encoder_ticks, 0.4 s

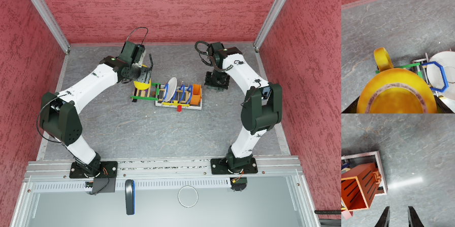R joints 13 98 82 -68 3 28, 327 -235 131, 10 -3 -100, -27 -96 0, 26. L joints -31 95 81 -41 -8 -11, 384 98 186, 55 -18 -82, -31 -95 0, 81. Camera -195 -17 917, 46 -2 -89, -3 -100 0
2200,3161,2981,1272,2078,2372,26,1691,3126,2968,1585,1959,1923,81

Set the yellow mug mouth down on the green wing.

2200,3161,2981,1272,2078,2372,26,1691,3129,2884,1679,1957,1918,40
